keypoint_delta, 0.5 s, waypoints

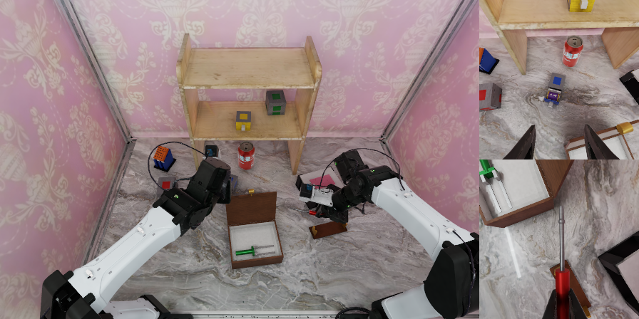R 239 740 400, -38 92 12, 24 -3 97, 12. L -66 638 446, 12 63 77, 99 -6 -11, 50. Camera 883, 0 77 64, 100 1 0

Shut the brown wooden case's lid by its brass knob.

R501504494498499503491501479 L571480480469524495459520470
